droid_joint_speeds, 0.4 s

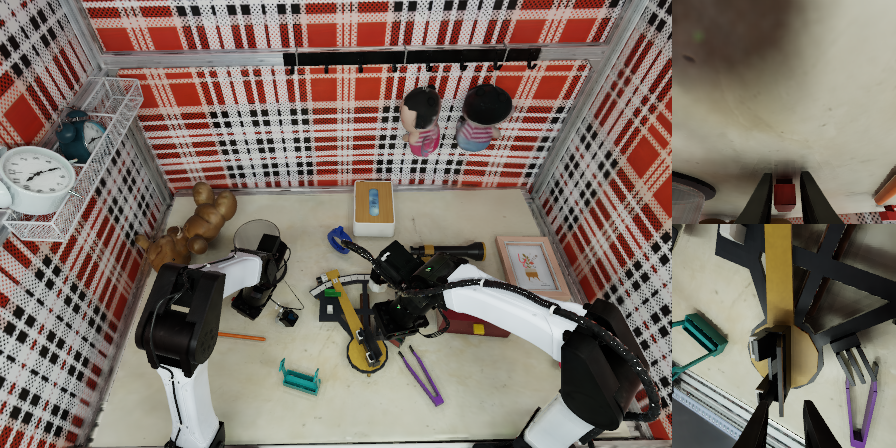R joints 43 94 70 -54 -15 25, 224 -42 120, -2 33 -94, 32 -89 -32, 26. L joints -15 111 65 -41 -21 101, 349 274 14, 15 34 -93, -90 44 2, 18. Camera -124 52 898, 64 0 -77, -1 -100 -1

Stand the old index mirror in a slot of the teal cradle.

[0.05, 0.11, -0.06, 0.16, -0.01, 0.01, 0.71, 0.01, 0.00, 0.00, -0.01, 0.01, 0.01, 0.68]
